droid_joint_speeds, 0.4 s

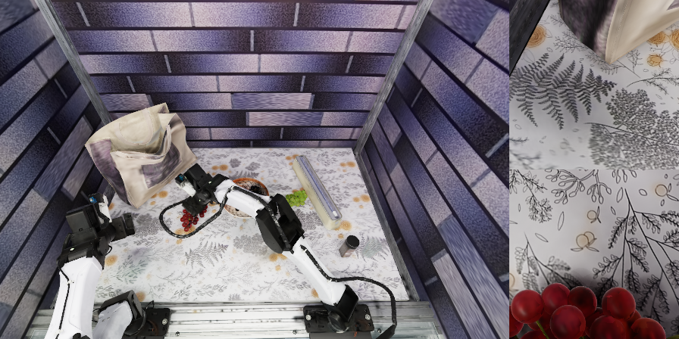R joints 50 145 127 -39 -4 -7, 393 173 59, 31 45 -84, 84 -55 1, 82. L joints 23 48 32 -27 4 3, 255 400 150, 70 23 -68, 31 -95 0, 94. Camera -138 -38 870, 65 -2 -76, -2 -100 1

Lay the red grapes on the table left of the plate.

[0.00, -0.20, 0.13, -0.33, 0.00, 0.00, 0.12, 0.00, 0.00, 0.00, 0.00, 0.00, 0.00, 0.00]
